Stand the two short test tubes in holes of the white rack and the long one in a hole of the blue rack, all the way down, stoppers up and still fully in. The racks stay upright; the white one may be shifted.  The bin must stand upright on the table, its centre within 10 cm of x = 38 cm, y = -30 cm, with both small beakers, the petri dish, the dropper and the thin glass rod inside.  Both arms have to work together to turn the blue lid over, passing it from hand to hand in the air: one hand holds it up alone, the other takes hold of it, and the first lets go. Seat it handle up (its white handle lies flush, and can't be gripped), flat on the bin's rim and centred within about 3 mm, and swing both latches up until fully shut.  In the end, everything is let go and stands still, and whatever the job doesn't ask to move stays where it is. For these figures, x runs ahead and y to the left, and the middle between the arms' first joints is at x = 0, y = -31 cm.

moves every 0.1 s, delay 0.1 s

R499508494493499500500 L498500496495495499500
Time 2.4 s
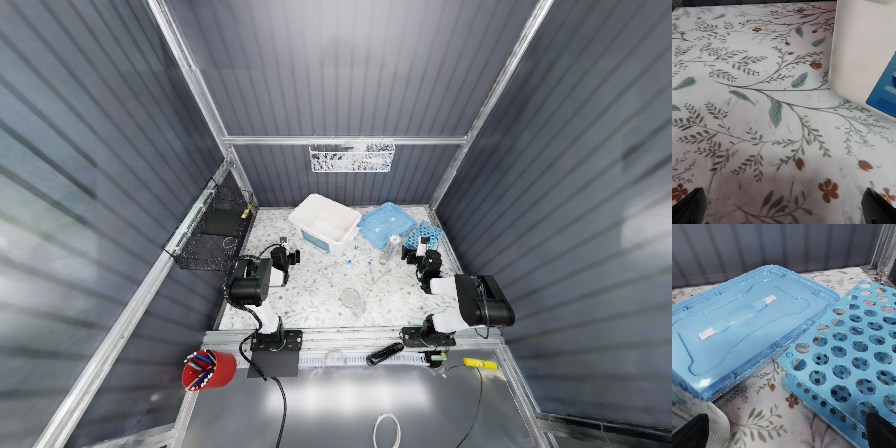C551 R594703374503536593599508494093 L434717379492550586600505507094

R498516488486498500500 L496501491491489498500
R497512484482497500493 L497486492490484498490
R496504485482496500493 L500469497493482498490
R496493488483496500492 L502456502496481498488
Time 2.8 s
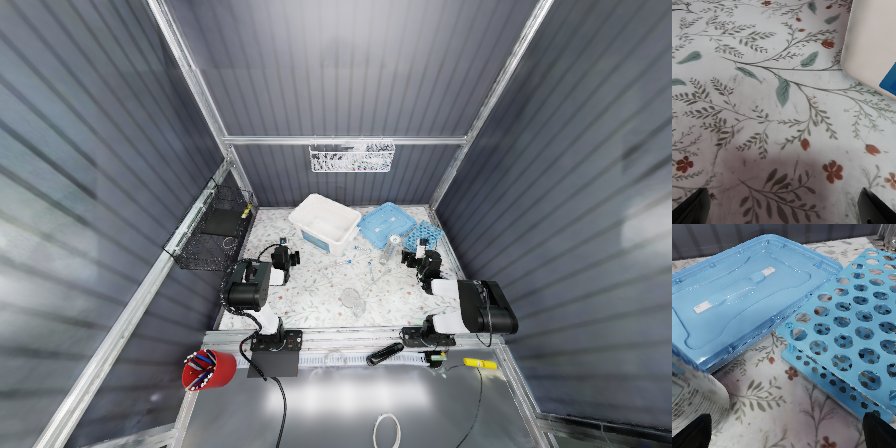C551 R593707369501549587600507494087 L434715377485558580599504516084

R496490489484497500495 L501456499496481498493
R497494489486498500500 L499471495495484499500
R497494490487498500500 L499474494495485499495
R496492491488498500500 L500472495496486499495
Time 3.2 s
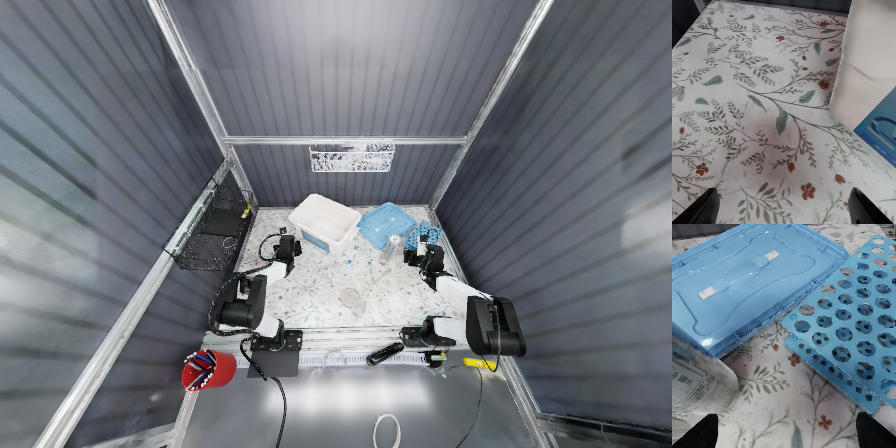C551 R592704367500560580600507495082 L437703378476560577596501529076

R495485494490498501493 L503466499499487499493
R494481495492499501493 L503461500501488499500
R492483495492498501494 L501466498500489500495
R490486494491498500500 L500471496499489500500
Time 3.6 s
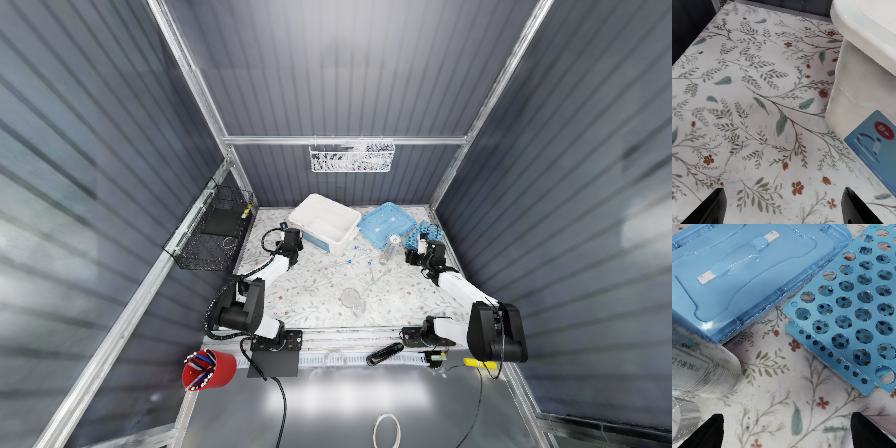C551 R591700365499567574600506496074 L439694380471561574593500537068

R491487494491499500500 L499474494498488500495
R491486495492499500500 L498475492497487500500
R492487495492500501494 L499472490496485500492
R492488495493500501494 L499469488495482501494
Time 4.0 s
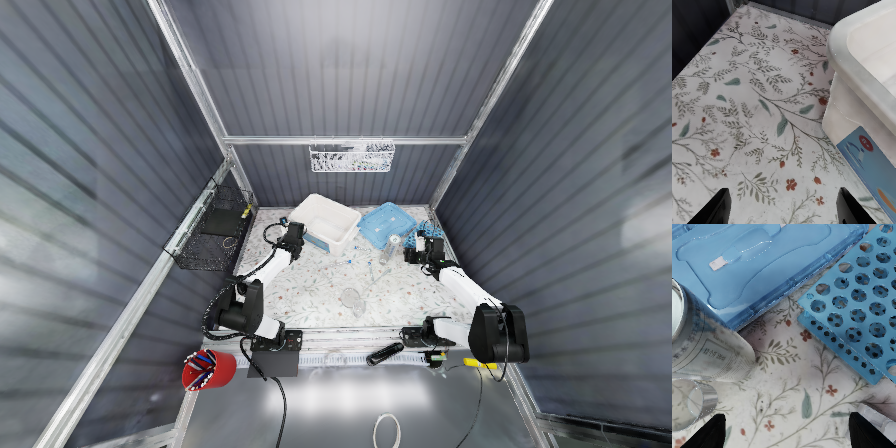C551 R588698364496573568600506499070 L441687379465563570589498546061

R492489495492500501495 L503468489494479501490
R492491494491501500500 L505470490493477501492
R491491494490501500500 L509476492492475501488
R490492493489501500500 L511480493493475502492
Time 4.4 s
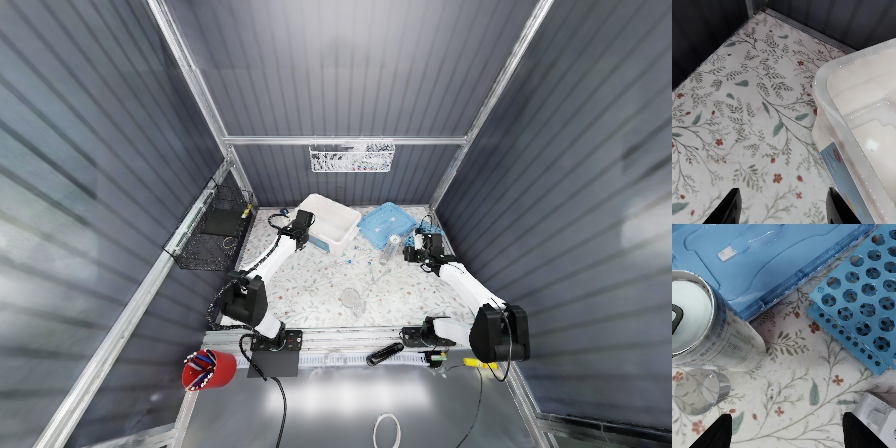C551 R585695363495578562600506500066 L447675382457566562580495560047

R488494492488501500493 L513489495493475502500
R487494490487501500493 L513496495493476503500
R483494488484501500491 L511502496492478504500
R480494485481501500494 L511505497493480505500
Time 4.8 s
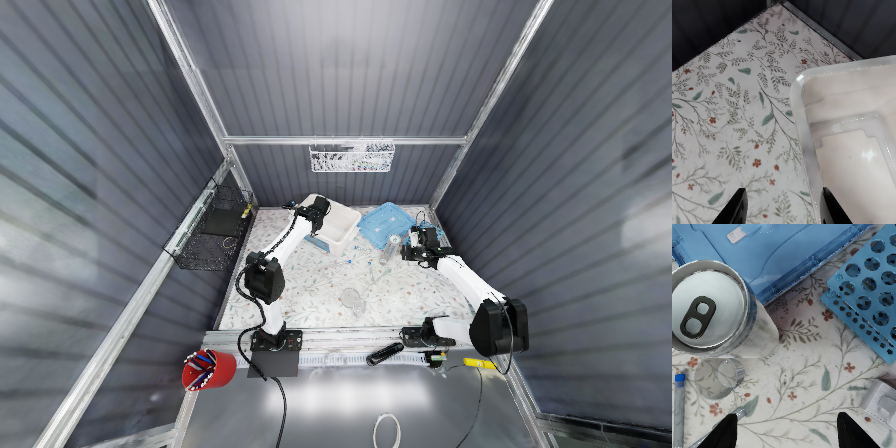C551 R580694361494585553600506501057 L456672387449570550565494575043

R471494485478500499488 L507506495493484505500
R465495483476500499491 L505505494494487505500
R474497484480501499495 L498501490495491506500
R475499483480501499491 L498499493496495506500
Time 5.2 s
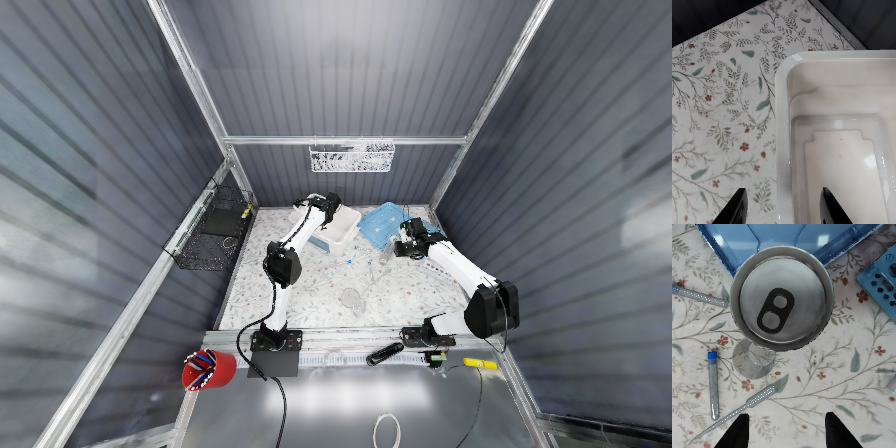C551 R568692361492593536600507505045 L462675391445572542555494583043

R472500483480501499492 L499498496497497506500
R464502486478499499488 L499498497497498506500
R460505485478498499492 L497499495497499507500
R464513484476499499492 L494500491496500507500
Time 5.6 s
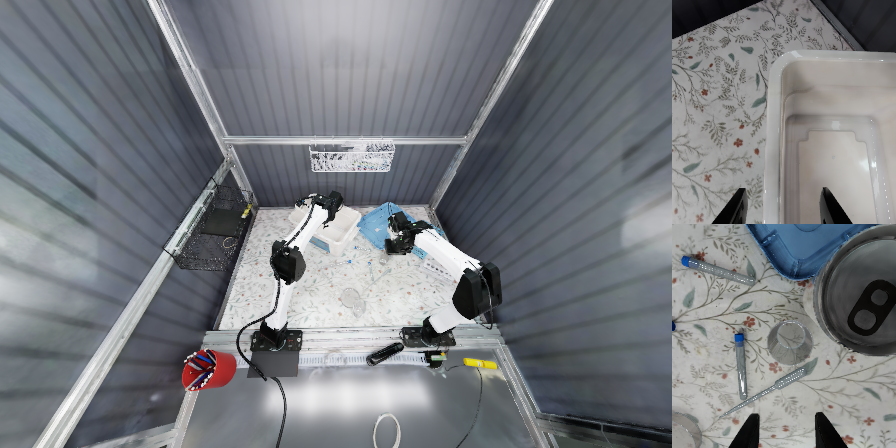C551 R557693360492598520600507506029 L463675392444572541553493585043

R467519484474499499500 L494498491496500507500
R478515485479500500500 L494498492496500507500
R482519487479500500500 L494497492497500507500
R485520487480499500500 L494498494497500506500
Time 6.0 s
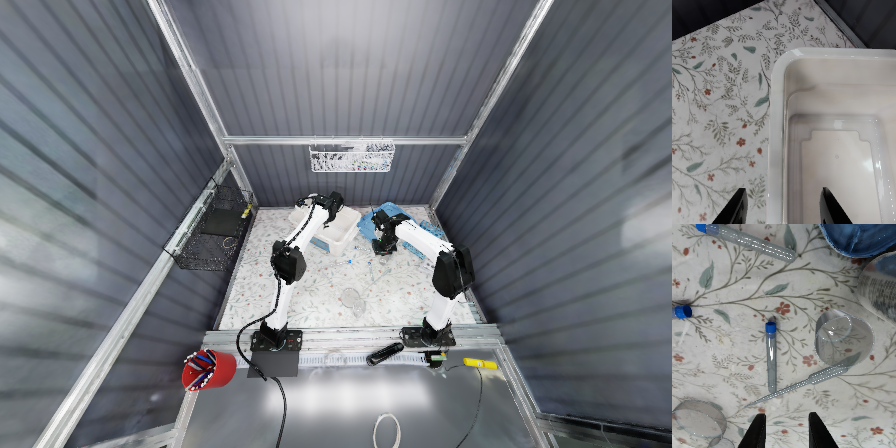C551 R548700359492600500599508507025 L463675391443572539553496585043

R486516491482499500500 L495498496498500505500
R489518489483499500500 L497499498499500503500
R492515488484499500500
R493513489485499500500
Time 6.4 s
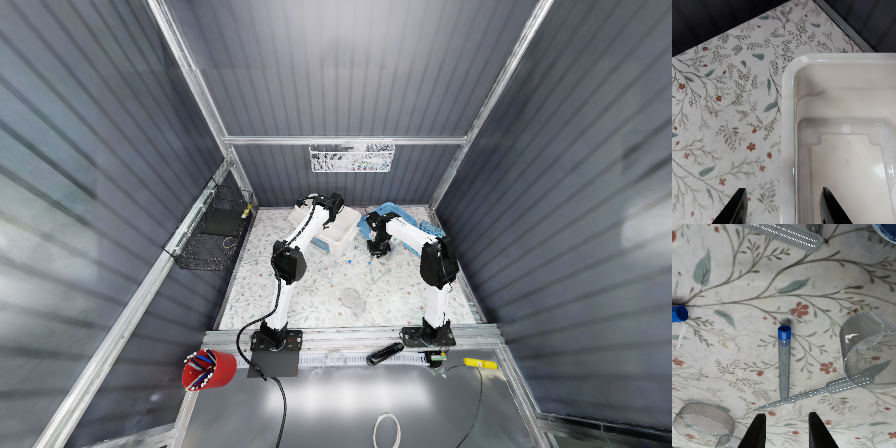C551 R544707361492599488599509506025 L462674390440570538553499585043

R495509489487499500500
R497507488488499500500
R499504488489499499500
R499504489490499499500
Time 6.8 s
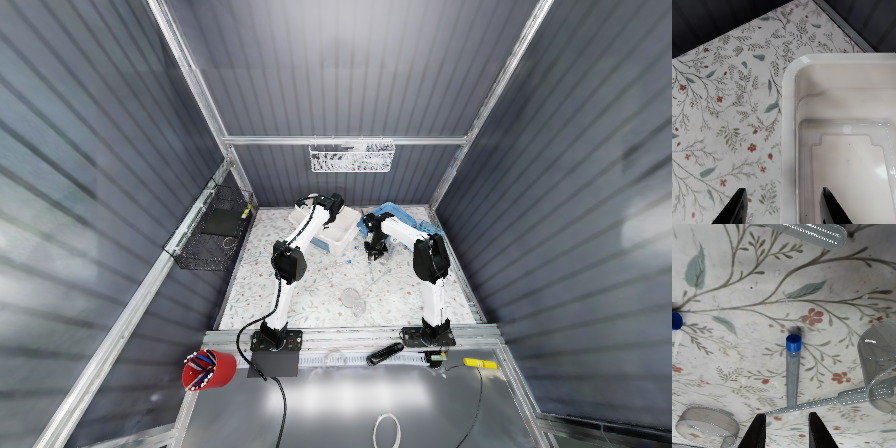C551 R542711361491598481599510506025 L462674390439570538553500585043

R499504489490499499500
R500505488490499499500
R500504489490499499500
R500504489490499499500
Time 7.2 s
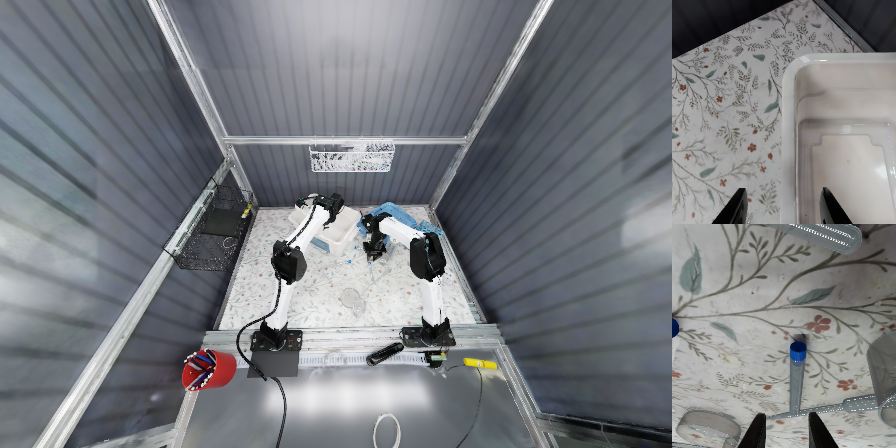C551 R541714361491597478599510506025 L462674390439570538553500585043

R501501489491499499500
R502499489492499499500
R502497488492499499500
R502496489493499499500
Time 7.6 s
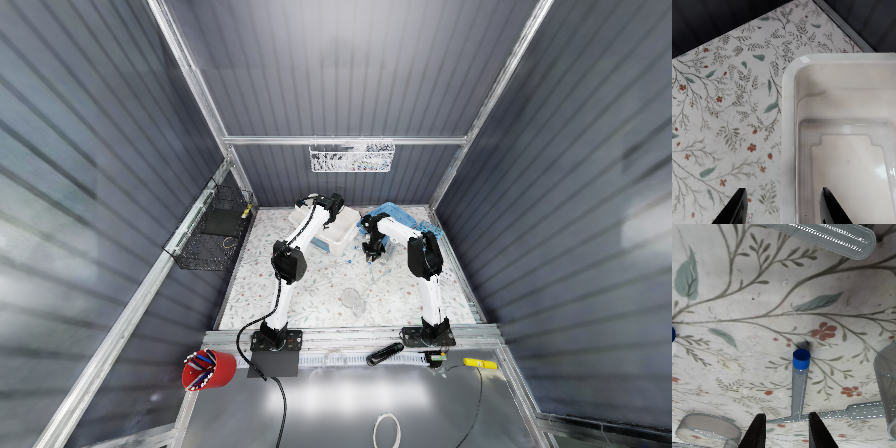C551 R540715361491597476599511506025 L462674390439570538553500585043

R503497488493499499500
R503497488493499499500
R503498489493500499500
R502498491495500499500
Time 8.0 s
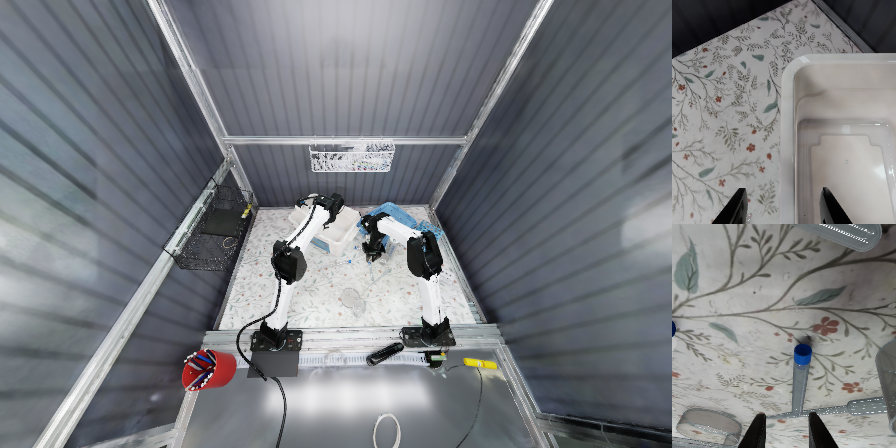C551 R540715360491596473599511506025 L462674390440570539553499585043

R502499494497500499500
R501499496
R501499499
hold
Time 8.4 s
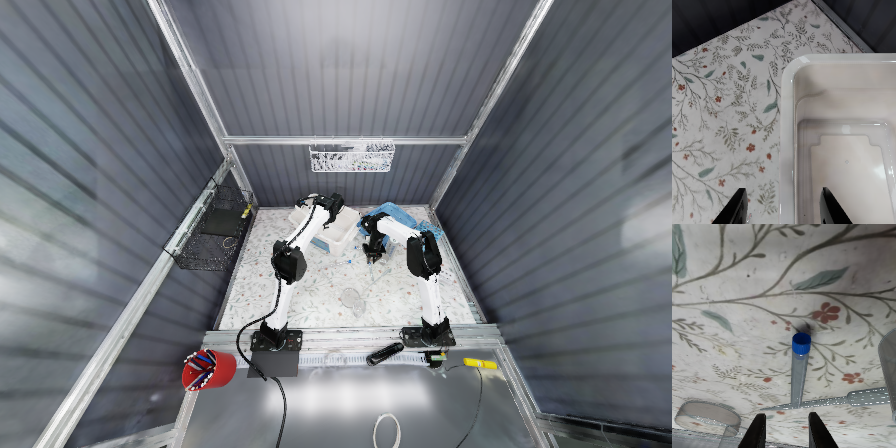C551 R541715358492595470599510506025 L462674390440570539553499585043

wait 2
L502508500501499499500
L504516501502499499500
R501509501 L504524500
R502516502 L504524499
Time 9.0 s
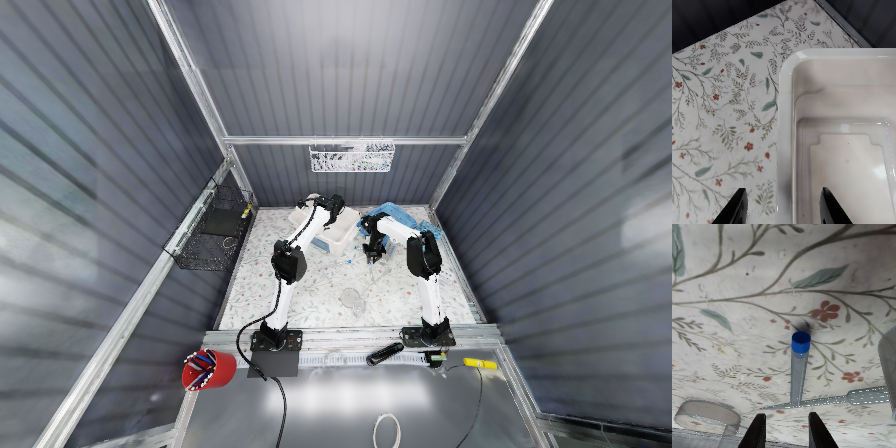C551 R541715358492595470599510506025 L463680390439570538553500585043

R503518502501499501500 L502513499502499499500
R503521500 L501506500503499498500
R502522500 L499503500502499498500
R502521501 L498505498
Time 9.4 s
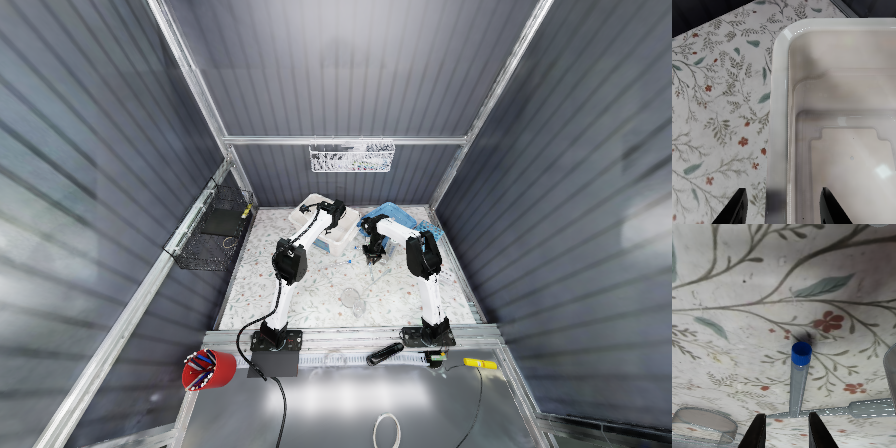C551 R541718358492595470599511507025 L464685391439570538553499585043

R503520501 L498505497
R503515501 L497503496
R503514500499501499500 L497503496
R503515500 L497503497
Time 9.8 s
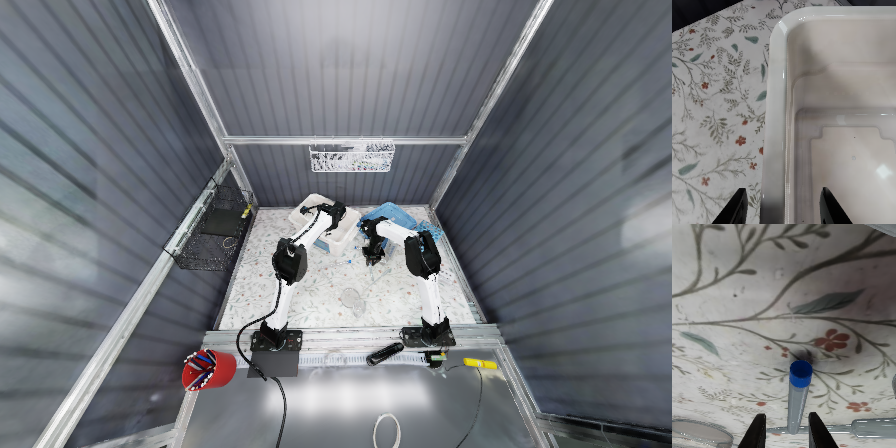C551 R541721358491595471599511508025 L464687391439570538553499585043

R503517499 L497504496
R503515499 L497502496500499500500
R504512498 L497499496
R504510499 L497496497
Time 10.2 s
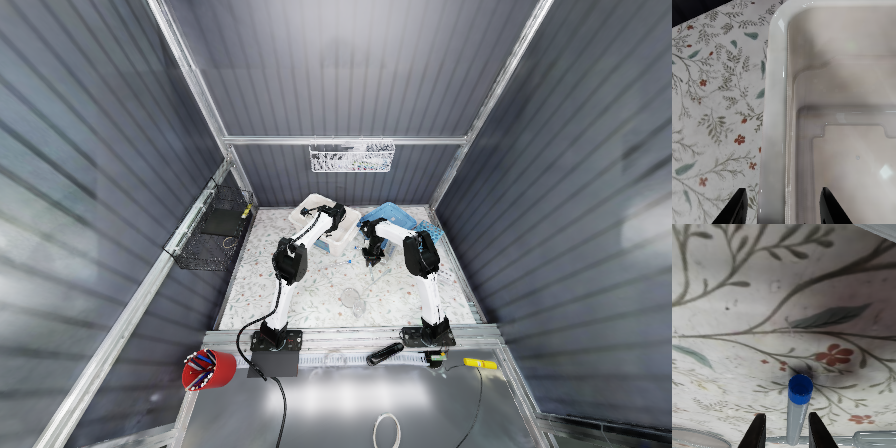C551 R541723358492595470599511508025 L464690391439570538552500585043

R504509499 L497496497
R503508499 L497496497
R504508499 L497496497
R503507499 L497496497
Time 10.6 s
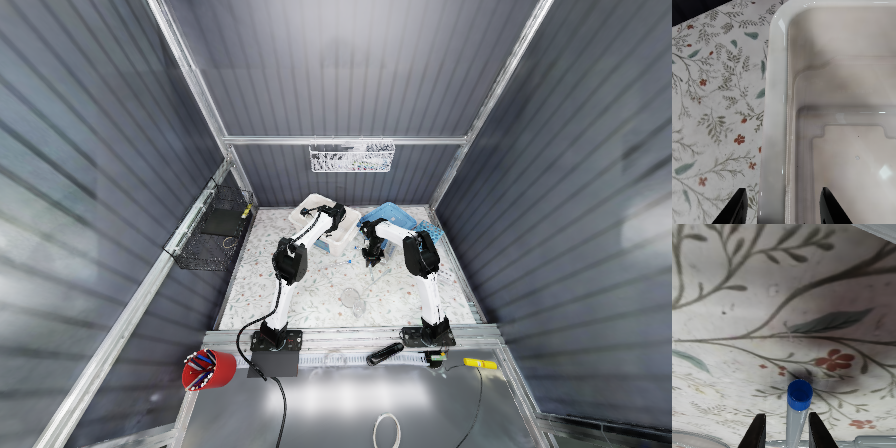C551 R541725358492595470599511507025 L464690391439570538552500585043

R502504499 L497496497
R501502500 L497496497
L498496497
L498496498
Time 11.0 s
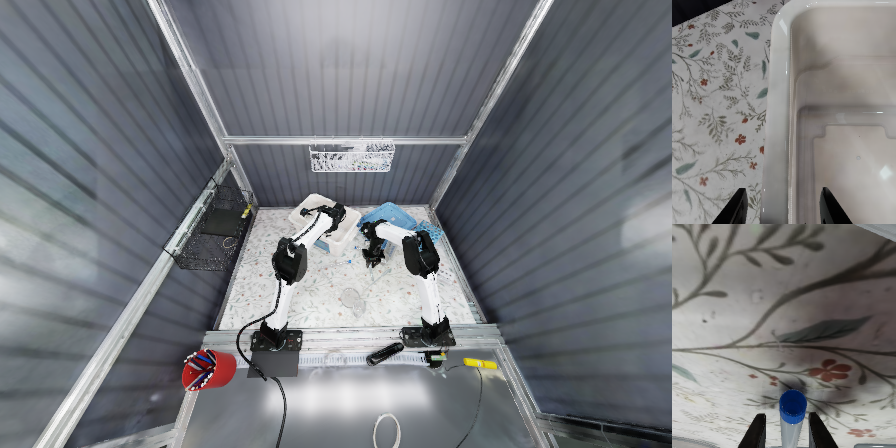C551 R542726358492595470599511507025 L464689390439570538552499585043

L498498499
hold
hold
hold
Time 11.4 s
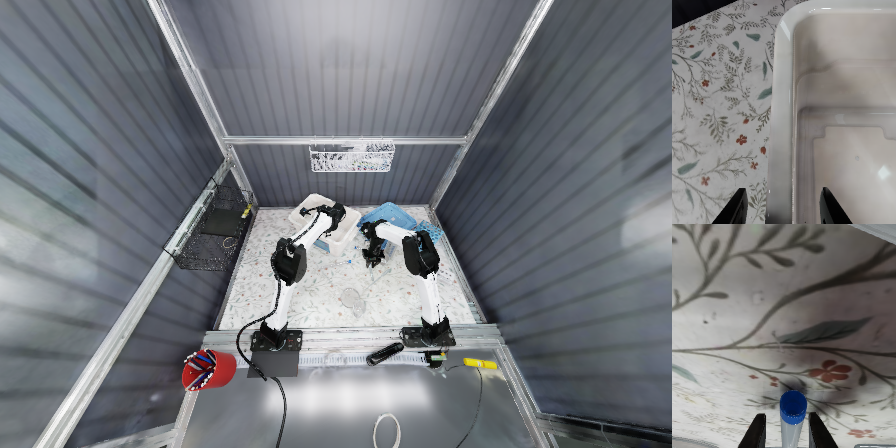C551 R542726358492595470599511507025 L463688390439570538552499585043

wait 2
R501500500500500500483
R501500500500500500483
R501491500500500499492 L500501500500501500460
R501482500 L500500500500500500460
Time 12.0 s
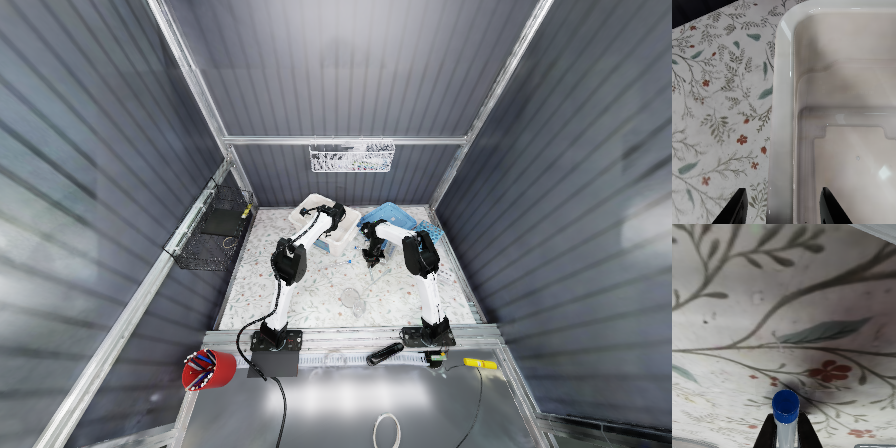C551 R542726358492595470599511507013 L463689390439570537552500585020

R503469504509499500500 L501500500500500500480
R503457509517498501500 L500500500500500500484
R507446510524497502504 L500500500500500500484
R510440510527497503500 L500500500500500500484
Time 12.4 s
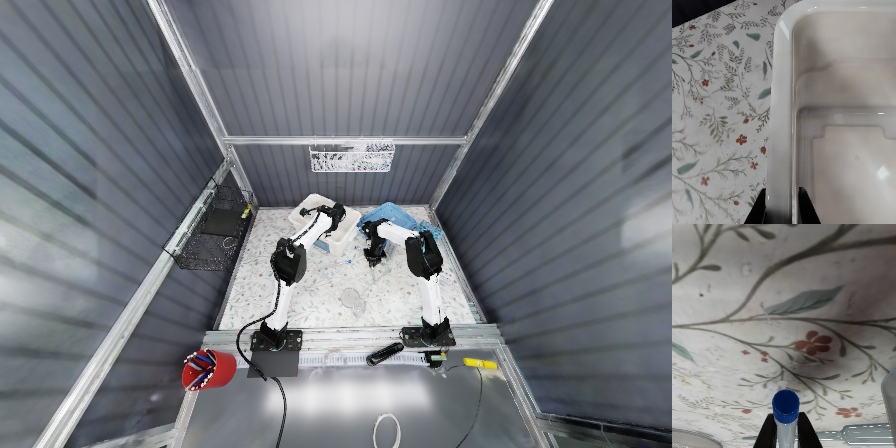C551 R544718358493597477599509509012 L463689390439570538552499585016

R510450510524497503500
R513457509522496503500 L500493500501500499490
R517461508522496503500 L500487500503500498490
R519463507521496503500 L500483500504500497490
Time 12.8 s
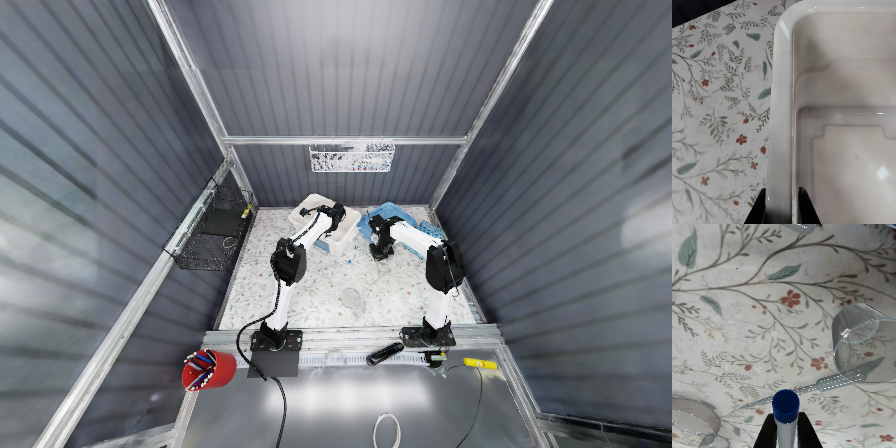C551 R549705357492600496599509512012 L463689390439570538552499585016

R523460509523496504500 L491479497505497497490
R525459511525495505500 L481476495506494496490
R526463510524495504500 L476476493506492496490
R529465511525495504500 L465481493506488497490
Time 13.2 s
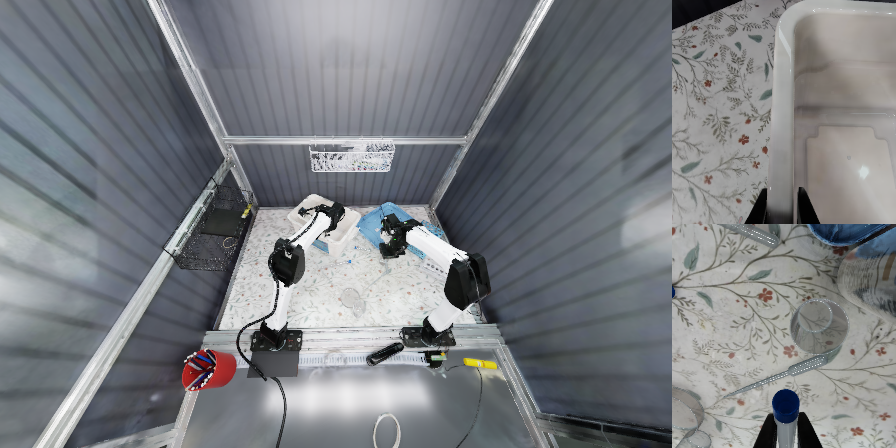C551 R559696355489599513598509515012 L461686388440570537550498586016

R530467512526495505500 L459485494507485497490
R530470511525495505500 L460488495508484498490
R531470512525494505500 L460488495508483498490
R530471513526494505500 L462488495508483498490
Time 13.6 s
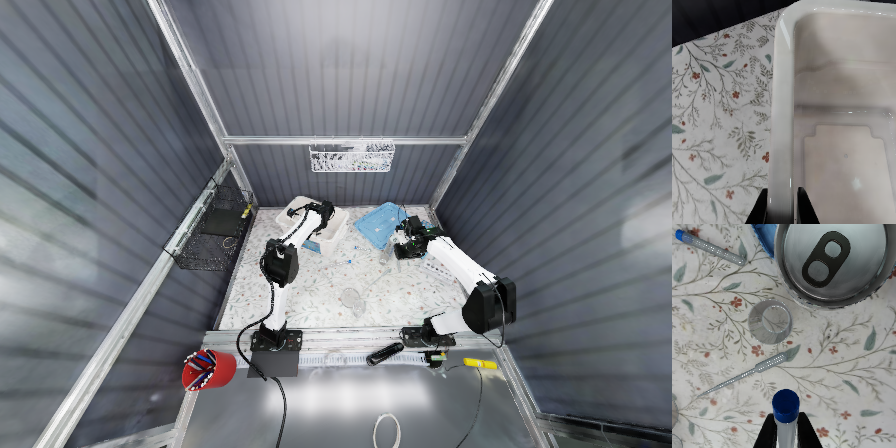C551 R571690354487594530598509516012 L448685385435571528538498593015

R530472512527493504500 L462488495508484499490
R531472510528493504500 L469493496506487500490
R531470511529493503500 L477499497504489500490
R529470512529493503500 L484503499502492501490
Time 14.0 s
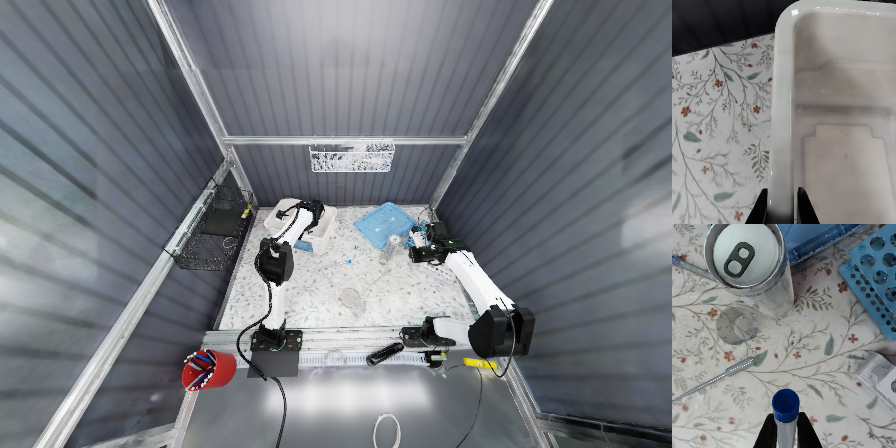C551 R585687352485587546598509516012 L439685383432571520526498597015

R529469512530493501500 L490507500501494501490
R530469512531492501500 L493511501499496501490
R528469511530492500500 L495513502499497502490
R528468511531492498500 L496513502499497502490
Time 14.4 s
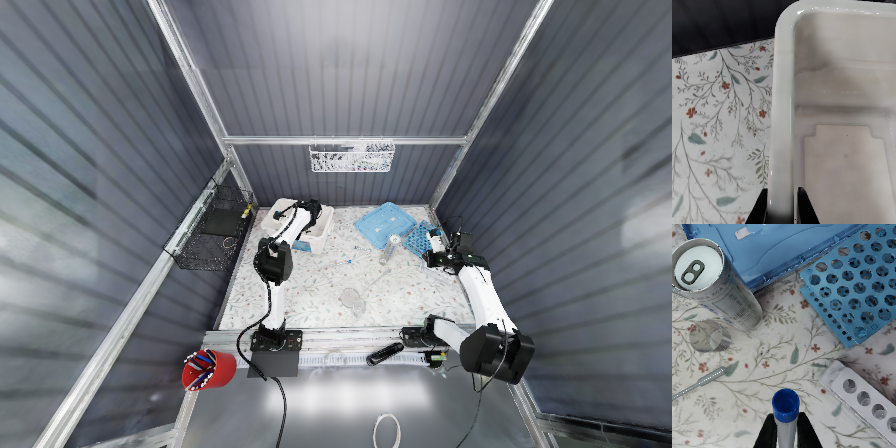C551 R599684351484577562599509514012 L437685383432571518523498597015

R529467510532492497500 L496513502499497502490
R526468509531493496500 L496513503498498502490
R528470507531494494500 L496512502498498502490
R529472505531494493500 L496512503498498502490
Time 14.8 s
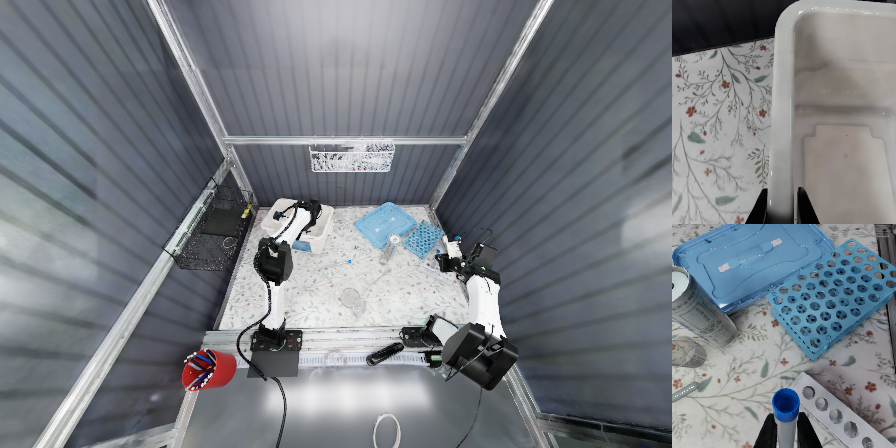C551 R610682349486563576599507513012 L437685383432571518522497597015

R529473504529495493500 L495512503498498502490
R528480503528495492500 L496511502498499502490
R527487502527495492500 L496509501497500502490
R522490501524495493500 L497507499496500502490
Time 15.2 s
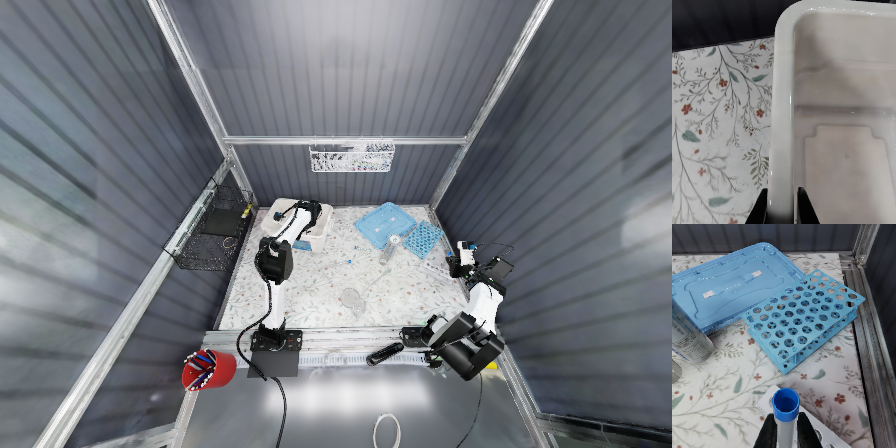C551 R621684346490548587600506508012 L437687384431570518520495598015

R515493503521494493500 L497506498496501502490
R509492505520493491500 L498504497495501501490
R505493505517494491500 L498504496495501501490
R503494505514495492500 L499503496495501500490
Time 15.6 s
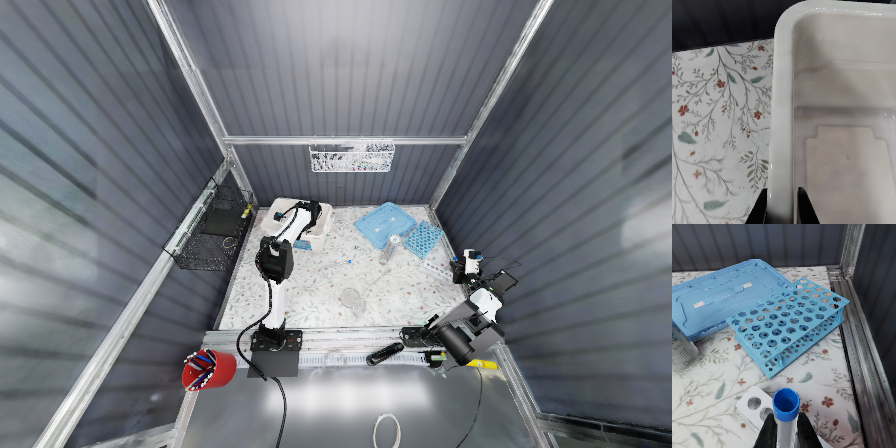C551 R626690345490539592599507508012 L436688385430570518519495598015

R502491506512495492500 L499503495495501500490
R502491505510496493500 L499503495496501500490
R501492504508496494500 L500503495496501500490
R500490504508497494500 L500503495496501500490
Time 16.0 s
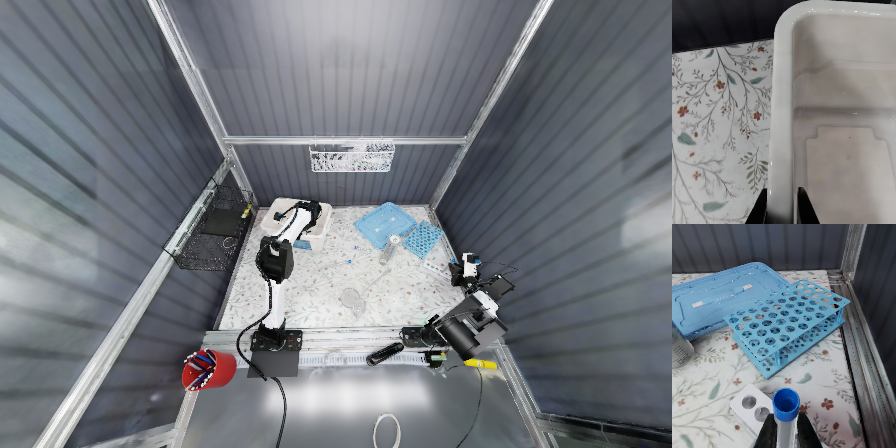C551 R626692345490535593599505509012 L436688385430569518520495598015

R500491504507497494500 L500503495496501500490
R500492504507497494500 L500503495496501500490
R501493504507497495500 L500503495496501500490
R501494504507497495500 L500503495496501500490
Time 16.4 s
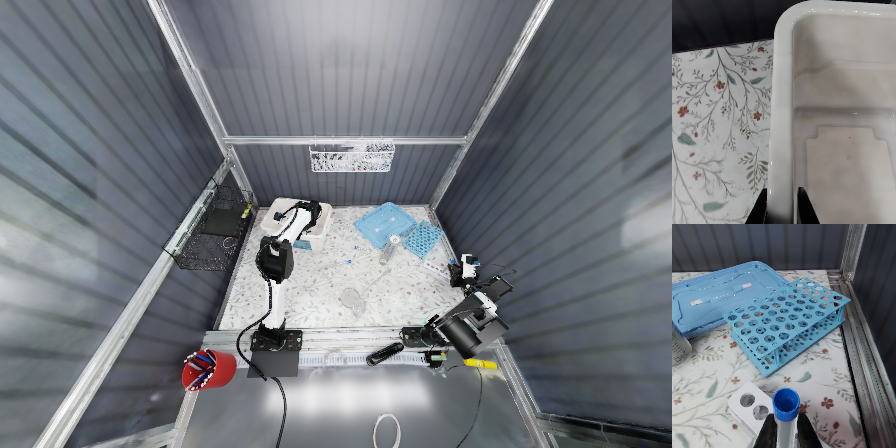C551 R626694345490535593599505509012 L436688385430569518520495598015

R501491504507497495500 L500503495496501500490
R501487505507496495500 L500503495496501500490
R501485504506497495500 L500503495496501500490
R500485504506497495500 L500503495496501500490
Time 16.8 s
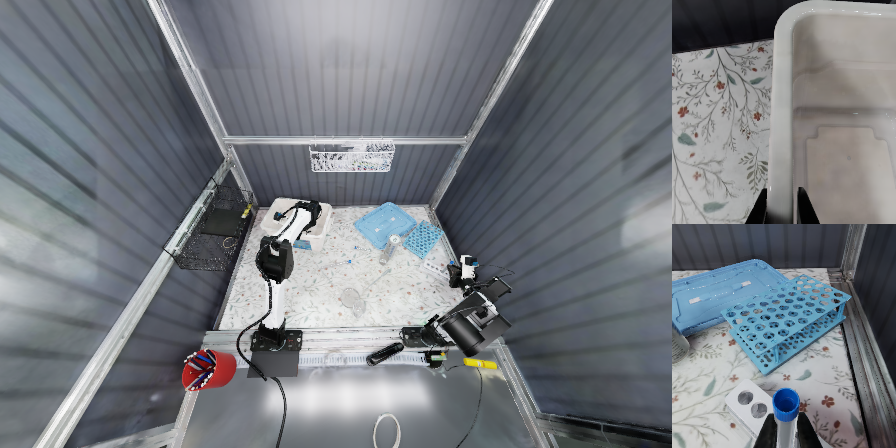C551 R626696345489534593599505509012 L436688385430569518520495598015

R500485504506497495500 L500502496496501500490
R501485504506497495500 L500502496497501500490
R501486504506497495500 L500502496497501500490
R501488503505498496500 L500502496497501500490
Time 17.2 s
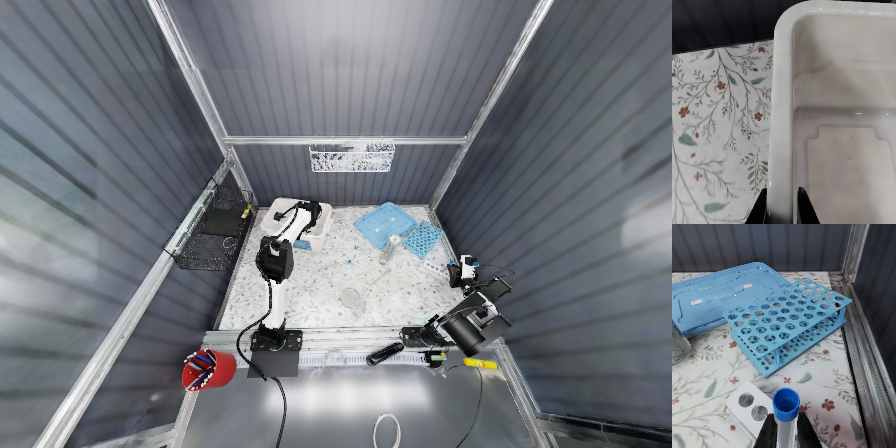C551 R626694345489532594599503511012 L436688384430569517520496598016

R501491502503499497500 L500501497
R501495501 L500500497
R501498501 L501500497
L501500497
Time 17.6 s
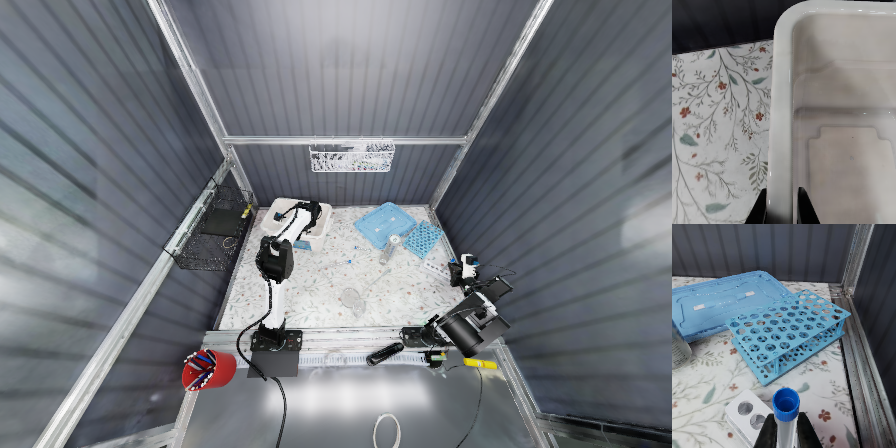C551 R626692346488530595599500512012 L436688384430569517520496598016

L500500497
L500500498
L501500498
L501500498
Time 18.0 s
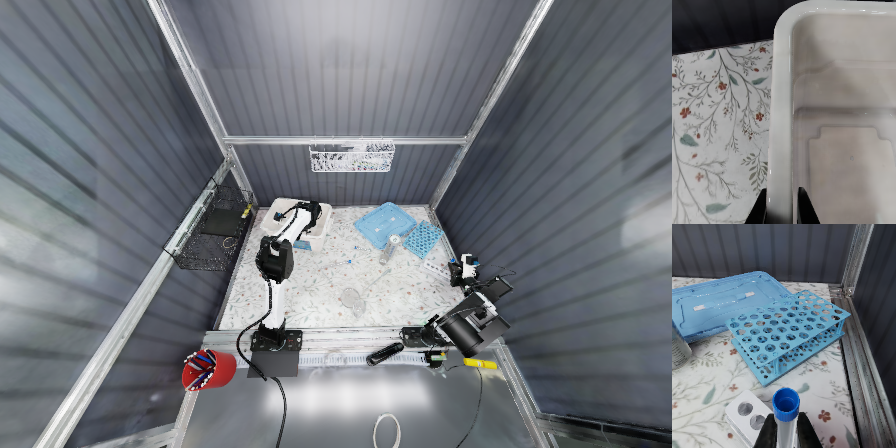C551 R626692346488530595599500512012 L436688384430569517520496598016

L501500498
L501500498
L501500498498500499528
L501500498498500499528
L501498502503498499521
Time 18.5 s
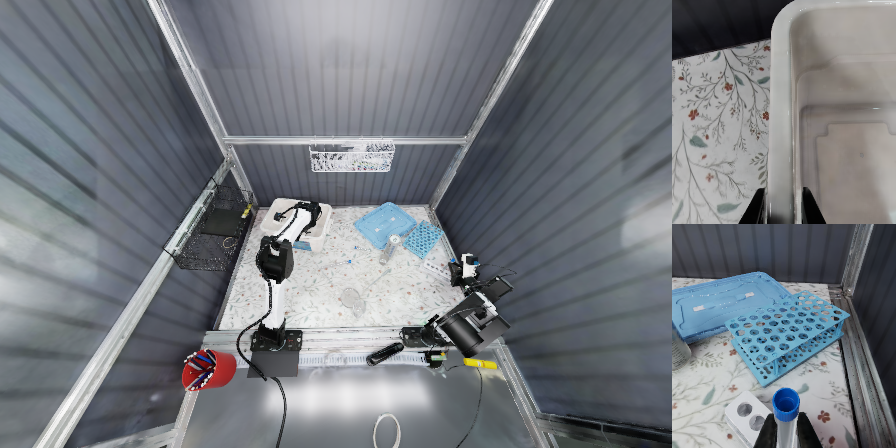C551 R626692346488529595599500512012 L435690380429570509525513596042

L504492516516495498500
L504491521522493498500
L504491522523493498500
L504484518520494498500
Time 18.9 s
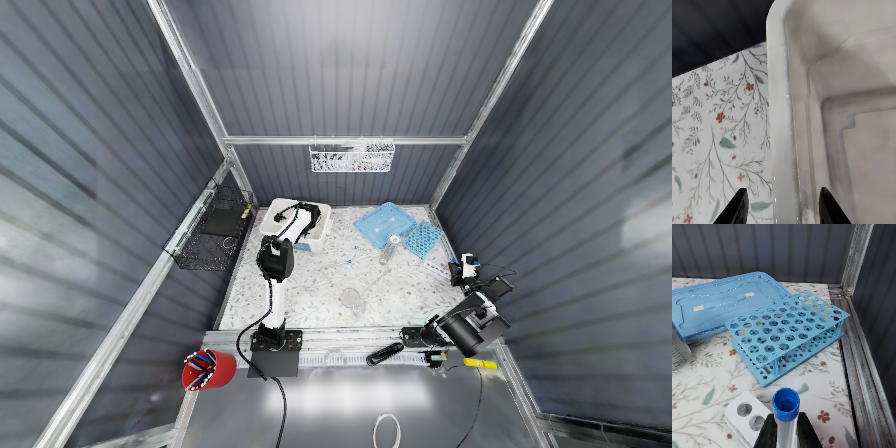C551 R626692346488529595599500512012 L435691378430571506526517595042

L503476514516495498500
L504465513514497497500
L505457511513499495500
L514456505514502490500
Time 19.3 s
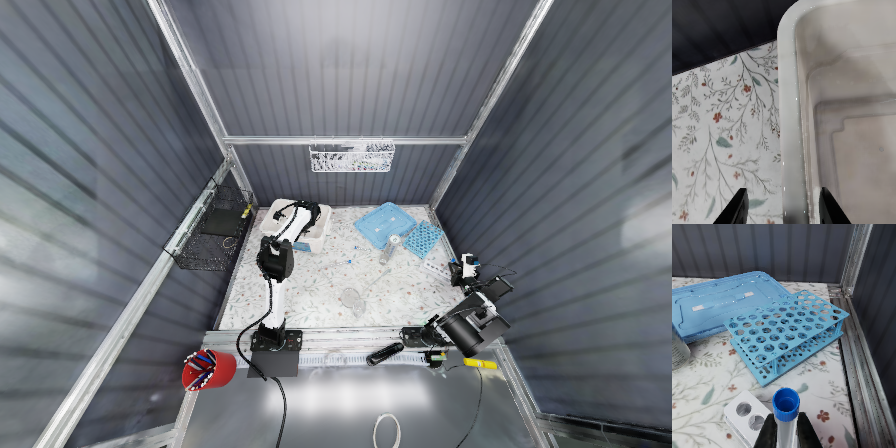C551 R626692346489530595599500512012 L436685380431572509525513596042

L522457497514506485500
L524459493515506484500
R500501500 L531464489516505484495
R500502500 L539476487514504485495
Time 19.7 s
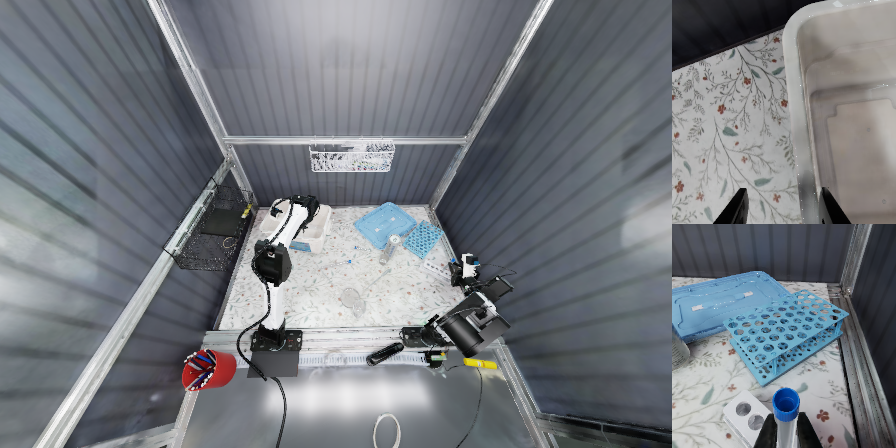C551 R626692346489530595599500512012 L440676375440579514532508594040

R500504500 L545488485512503484500
R500503500 L535492493512500487500
R501503501 L534494494512499487500
R501503501 L536495494513498486500
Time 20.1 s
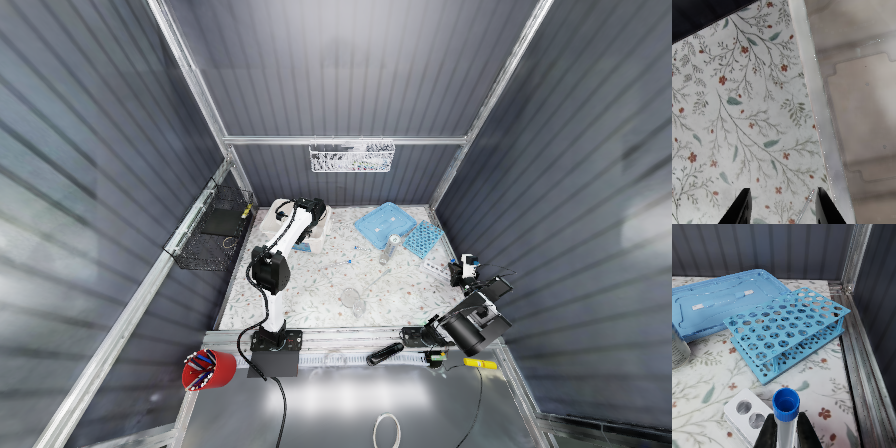C551 R626693346488530595599501512012 L450677368448584514540509591038

R501503501 L542499490512499485500
L536495496513498487500
R500502500 L537497499514497486500
R500503500 L539500500513497485500
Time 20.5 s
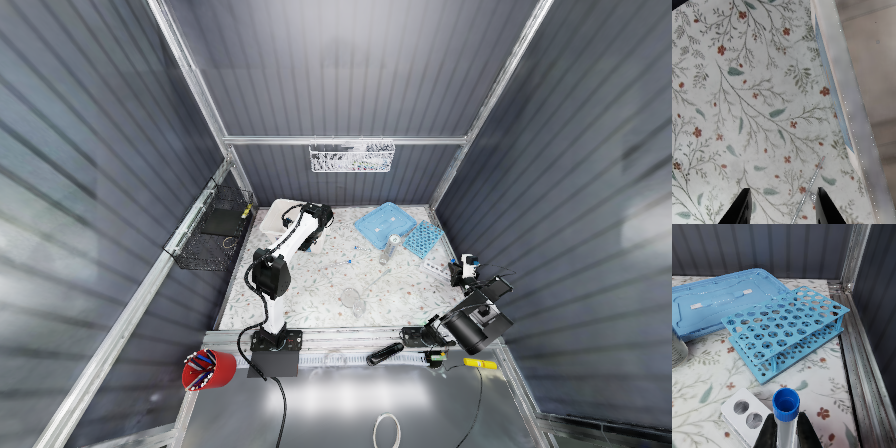C551 R627693346489530595599501512012 L458680361454588512544510589038

R499505500 L545505496512498485500
R499505500 L539500501513497486500
R498505500 L540501501512496485494
R498506499 L541502501512496484494
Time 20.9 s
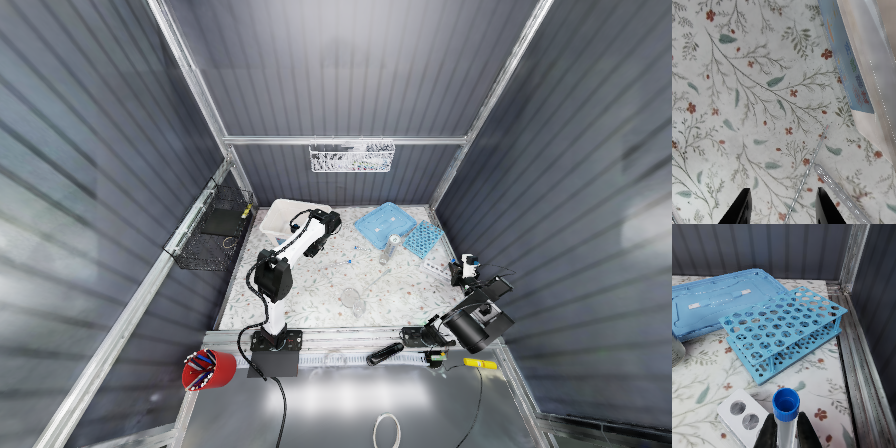C551 R627694347489530595599500511012 L467685356460591511548511587035

R497507499 L546506497510497483500
R496507498 L541503500511497485500
R496508498 L542503501511497484500
R495509498 L544505500510496484500
